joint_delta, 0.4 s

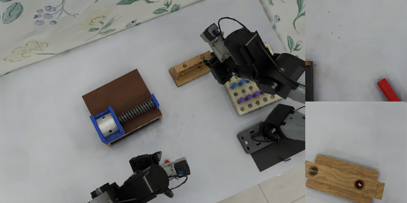R joints 24 54 38 -34 4 5, 253 -209 129, 60 20 -77, 30 -95 0, 28. L joints -83 59 29 -20 -10 19, 61 38 81, 25 -59 -77, -94 5 -34, 37. Camera 44 70 899, 21 -10 -97, -43 -90 0

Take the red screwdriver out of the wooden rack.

R500500500500500500499 L352466436492376062496
